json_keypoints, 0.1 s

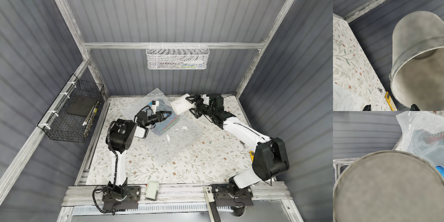R 433 -90 258, 68 64 -36, -19 -31 -93, 89. L 425 31 179, 33 -94 10, -49 -7 87, 36. Camera -120 62 885, 63 -1 -78, -2 -100 0
{"right": {"points": [351.1, -166.4, 301.2, 443.3, -72.5, 309.1, 422.4, -106.9, 207.6]}, "left": {"points": [386.0, 144.2, 166.6, 411.6, 29.4, 203.3, 438.9, 33.6, 154.4]}}

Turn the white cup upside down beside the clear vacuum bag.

{"right": {"points": [363.4, -196.9, 296.3, 458.4, -116.5, 287.4, 455.7, -149.2, 227.2]}, "left": {"points": [375.1, 173.0, 170.1, 403.0, 59.0, 207.4, 430.9, 63.7, 159.0]}}
